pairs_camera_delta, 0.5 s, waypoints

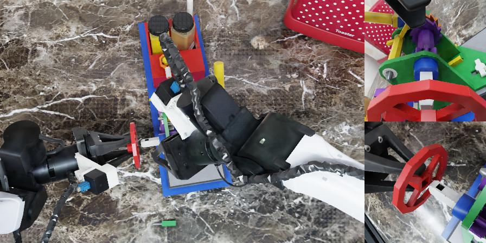R -26 52 721, -61 14 78, 69 -41 60, 39. L -104 48 782, 93 -23 29, 10 91 40, 23. Camera 853, -1 -36 -93

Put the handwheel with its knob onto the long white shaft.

R: position x=+0 y=+0 z=+0 rotation rx=+0.0 ry=+0.1 rz=-0.1 grip=+1 | L: position x=+6 y=-2 z=-1 rotation rx=+0.2 ry=-0.1 rz=-0.3 grip=-23
